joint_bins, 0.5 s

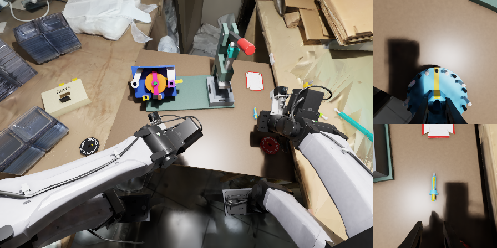R joints -18 64 34 -26 -5 -8, 271 -299 75, 55 -8 -83, -16 -99 -1, 28. L joints -55 79 47 -47 -19 -74, 193 61 59, 36 6 -93, 34 -94 7, 22. Camera 32 10 599, 41 -4 -91, -6 -100 1

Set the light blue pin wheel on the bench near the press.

128 128 128 128 128 128 81 128 131 124 132 129 130 0
